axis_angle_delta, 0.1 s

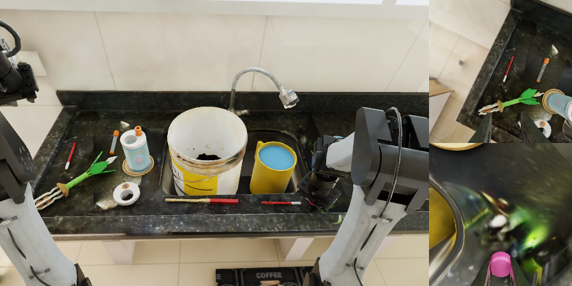R 306 -342 14, 17 -19 -97, -77 -64 -1, 23. L 423 433 301, 44 21 -88, 43 -90 0, 34. Camera -120 6 702, 70 -6 -71, -4 -100 4

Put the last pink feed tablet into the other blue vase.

right position: 0.2 0.0 0.4; rotation: -0.50 -0.87 -0.05 0.5; gripper: 1.8
left position: 0.0 0.0 0.0; gripper: 3.4
